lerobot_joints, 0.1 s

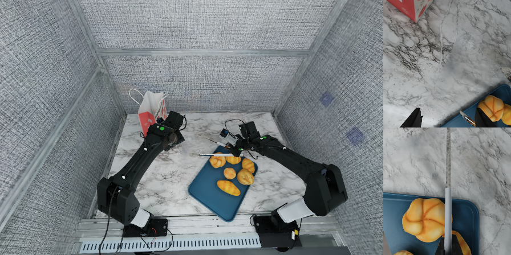R joints 23 88 64 -30 -15 -31, 350 -107 150, 41 47 -78, 83 -54 12, 6. L joints -25 87 84 -60 -10 -54, 342 175 222, 49 -3 -87, 44 -85 28, 56. Camera -116 104 881, 64 -2 -77, -3 -100 1
{"right_j1.pos": 23.3, "right_j2.pos": 88.2, "right_j3.pos": 64.2, "right_j4.pos": -29.9, "right_j5.pos": -15.5, "right_j6.pos": -31.3, "right_grip.pos": 6, "left_j1.pos": -25.1, "left_j2.pos": 87.0, "left_j3.pos": 84.1, "left_j4.pos": -59.8, "left_j5.pos": -9.9, "left_j6.pos": -53.6, "left_grip.pos": 59}

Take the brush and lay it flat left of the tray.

{"right_j1.pos": 31.5, "right_j2.pos": 80.9, "right_j3.pos": 60.3, "right_j4.pos": -25.7, "right_j5.pos": -6.5, "right_j6.pos": -23.0, "right_grip.pos": 0, "left_j1.pos": -27.4, "left_j2.pos": 90.6, "left_j3.pos": 91.6, "left_j4.pos": -68.5, "left_j5.pos": -6.9, "left_j6.pos": -60.6, "left_grip.pos": 58}
